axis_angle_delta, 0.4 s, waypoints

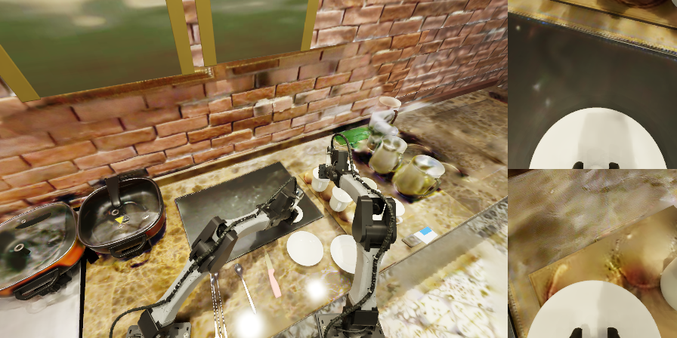R 602 -357 138, 77 -5 -64, -7 -100 0, 16. L 439 -188 48, 52 -55 -65, -75 -66 -3, 16. Camera -109 25 900, 69 -4 -72, -4 -100 1

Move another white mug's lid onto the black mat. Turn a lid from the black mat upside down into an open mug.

right position: -0.3 0.3 4.2; rotation: -0.53 -0.82 -0.21 0.5; gripper: 0.0
left position: -0.7 2.0 5.3; rotation: -0.80 0.22 0.57 5.8; gripper: 0.0
